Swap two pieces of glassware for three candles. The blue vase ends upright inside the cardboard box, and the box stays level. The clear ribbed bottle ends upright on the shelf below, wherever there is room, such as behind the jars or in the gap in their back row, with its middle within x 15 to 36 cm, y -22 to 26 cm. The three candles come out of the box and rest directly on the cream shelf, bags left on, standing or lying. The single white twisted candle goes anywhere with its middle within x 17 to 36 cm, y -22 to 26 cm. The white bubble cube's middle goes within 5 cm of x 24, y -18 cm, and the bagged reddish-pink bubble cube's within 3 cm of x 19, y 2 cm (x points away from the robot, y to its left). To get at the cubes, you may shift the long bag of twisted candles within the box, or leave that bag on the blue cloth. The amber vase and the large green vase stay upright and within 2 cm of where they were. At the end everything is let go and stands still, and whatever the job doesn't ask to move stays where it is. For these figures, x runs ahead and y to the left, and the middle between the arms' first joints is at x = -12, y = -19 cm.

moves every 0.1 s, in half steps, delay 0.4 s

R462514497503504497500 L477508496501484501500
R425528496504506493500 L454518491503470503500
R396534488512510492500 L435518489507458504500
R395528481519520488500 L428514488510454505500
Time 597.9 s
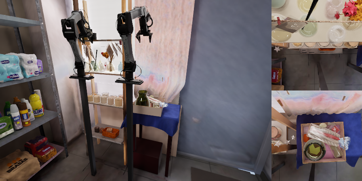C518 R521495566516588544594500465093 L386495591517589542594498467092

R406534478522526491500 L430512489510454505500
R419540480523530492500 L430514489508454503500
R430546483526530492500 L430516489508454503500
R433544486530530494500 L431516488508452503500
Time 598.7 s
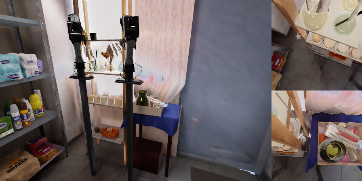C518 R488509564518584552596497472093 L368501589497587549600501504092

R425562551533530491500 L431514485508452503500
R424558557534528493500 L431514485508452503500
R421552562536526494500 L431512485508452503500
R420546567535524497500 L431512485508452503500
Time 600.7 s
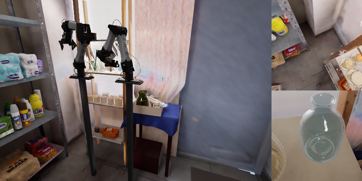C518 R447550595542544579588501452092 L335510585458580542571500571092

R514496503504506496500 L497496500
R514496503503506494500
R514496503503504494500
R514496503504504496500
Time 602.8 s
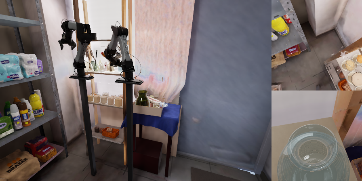C518 R458554609544558569585499447092 L335509584456580542569500572092

R505492528497498506500
R501492521
R498490518
R501494513
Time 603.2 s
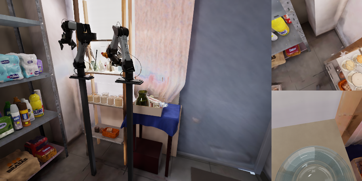C518 R460554613541563566586499448092 L335509584456580542569500572092

R500498508501500501500
R501500504
R501504499500498500500
R503504500
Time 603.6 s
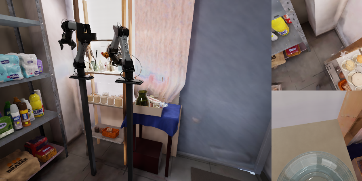C518 R461555614539565565586499450092 L335509584456580542569500572092

R504504499499500499494
R503500503501500499494
R503498503503502500488
R503498503503502500488
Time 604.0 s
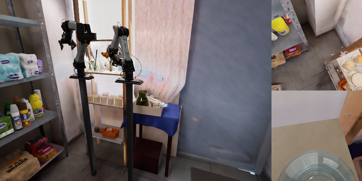C518 R460555614538566565587499450092 L335509584456580542569500572092

R503498503503502500488
R503498503501502499488
R503498503501502499488
R503498503501502499494
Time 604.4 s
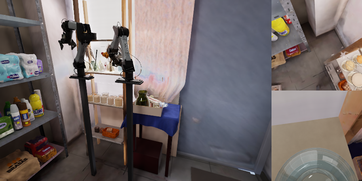C518 R460556614538566565587499451080 L335509584456580542569500572092

R503498503501502499494
R503498503501502499494
R503498503501502499504
R503498503
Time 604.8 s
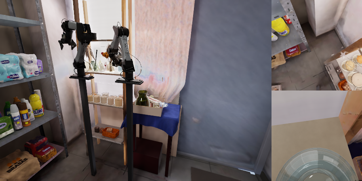C518 R460556614538566565587499451076 L335509584456580542569500572092

R503498503
R503498503
R503498503
R503498503
R503498503
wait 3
R497482506506512500500
R494464511508526500500
R490454493511528503500
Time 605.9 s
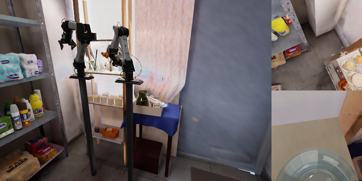C518 R460556614538566565587499451076 L335509584456580542569500572092

R485444478517526506500
R476448465519510509500
R467448465521498511500
R468450456518490508500
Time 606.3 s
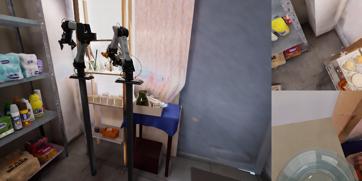C518 R462555613544566560583494445076 L335509584456580542569500572092

R472454452514486506500
R481458468514490506500
R491474478511494503500
R493486487508496503500
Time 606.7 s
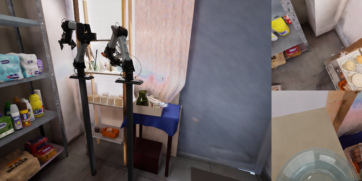C518 R458555607546566559581495442076 L335509584456580542569500572092

R495492488507496502500
R495492491507498502500
R496494493506498500500
R499498493
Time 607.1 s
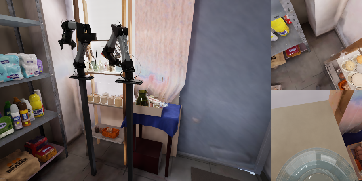C518 R455554602542566562584497446076 L335509584456580542569500572092

R499502493
R500508492503498497500
R502508490
R502508490499498499500
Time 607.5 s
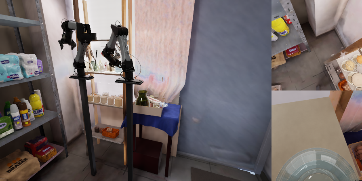C518 R455556601542565563584498446076 L335509584456580542569500572092

R500506492497498500500
R500506492497498500517
R499506490497498500517
R499506490497498500510
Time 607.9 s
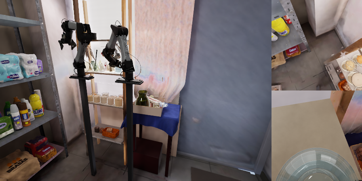C518 R455556602542564564584499446076 L335509584456580542569500572092

R500506492
R499506490
R499506490
R499506490
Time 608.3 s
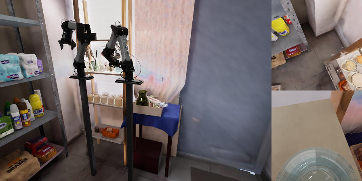C518 R455556602542564564584499446091 L335509584456580542569500572092

R500506492
R500506492
R500506492
R500506492
R500506492
R500506492
R499504493
R496500496
R496498498
R494498500
R496498498
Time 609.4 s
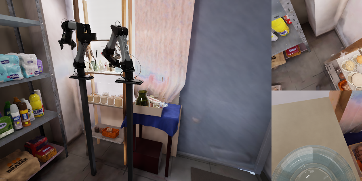C518 R455556601542564564584498446091 L335509584456580542569500572092

R496498498
R496498498
R494496500
R494496500
R496496501
R497496500
R482478475504498504500
R468462451507496507500
R452458416504488513500
R448454403502484520500
R478470395492476515500
R505490391484470512500
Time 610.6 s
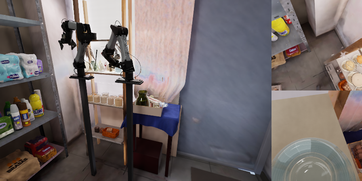C518 R454557598542566563585496448091 L335509584456580542569500572092

R548508396476468506500
R567518402472464502500
R584528411468460497500
R592536420466458496500
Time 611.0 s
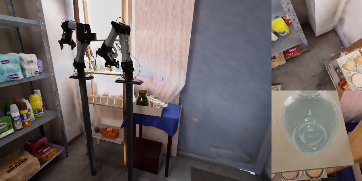C518 R449553581532569565591497459091 L335509584456580542569500572092

R591542437465456495500
R585544448465454495500
R575540463468454495500
R565536473470452495500
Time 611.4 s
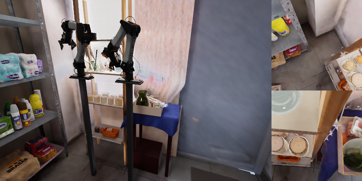C518 R462557564522578559596493474091 L335509584456580542569500572092

R558530489472452496500
R555524503473452498500
R557512523479450498500
R562502540483448499500
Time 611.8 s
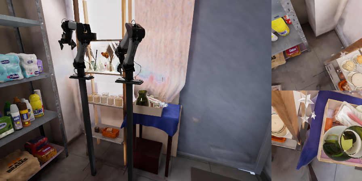C518 R480564556518586547598486488091 L335509584456580542569500572092

R573494558490446501500
R584494567491444503500
R595508561490440504500
R608516560493440504500
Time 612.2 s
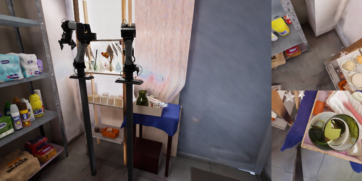C518 R492569553516593534599483501091 L335509584456580542569500572092

R618526557496438507500
R624532554497438508500
R628542550500438508500
R627548546503440509500
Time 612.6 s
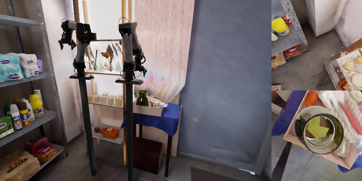C518 R511574559509597522596487523091 L335509584456580542569500572092

R622558540505442509500
R619566537507446510500
R602576533508452509500
R588584533511458506500
